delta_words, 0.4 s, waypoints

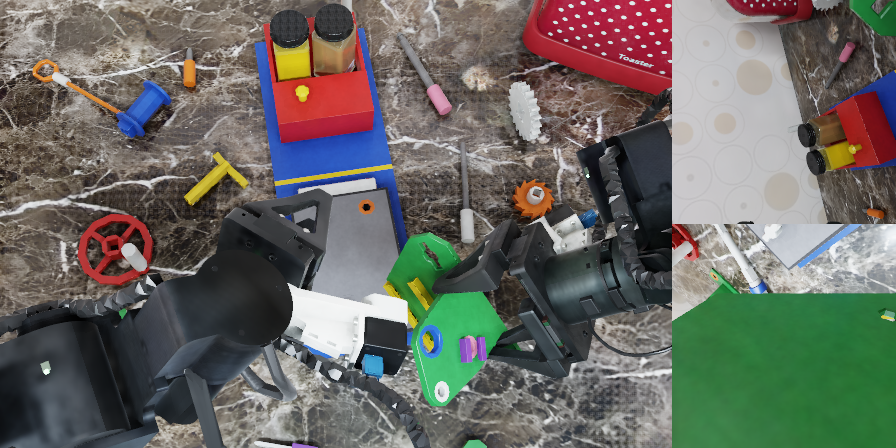R 113 657 165, -73 68 -7, 56 55 -62, 74. L -23 560 218, 46 46 76, -25 89 -39, 30. Camera 853, -1 93 36, 100 1 0

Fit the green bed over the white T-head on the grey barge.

R left 7 up 15 away 2 tipaway 1 ccw 1 tipleft 3 close 41 L right 54 down 17 near 71 tipaway 15 cw 24 tipleft 18 open 1
